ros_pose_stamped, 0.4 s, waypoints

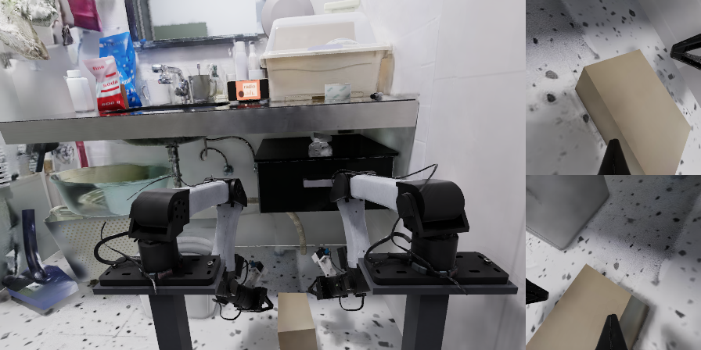R 351 -68 149, 51 67 -55, 55 -74 -39, 0. L 305 67 125, 37 -67 -64, -50 -73 47, 0. Camera -406 6 760, 96 8 -27, 7 -100 -6
right_pose: {position: {x: 0.3506, y: -0.0684, z: 0.1492}, orientation: {x: -0.858, y: -0.191, z: -0.363, w: 0.308}}
right_gripper: {position: 0.0000}
left_pose: {position: {x: 0.3055, y: 0.0668, z: 0.1250}, orientation: {x: 0.887, y: -0.184, z: 0.276, w: 0.320}}
left_gripper: {position: 0.0000}

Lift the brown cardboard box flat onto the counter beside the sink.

right_pose: {position: {x: 0.3583, y: -0.0687, z: 0.1544}, orientation: {x: -0.854, y: -0.189, z: -0.381, w: 0.301}}
left_pose: {position: {x: 0.2978, y: 0.0705, z: 0.1181}, orientation: {x: 0.900, y: -0.171, z: 0.254, w: 0.309}}
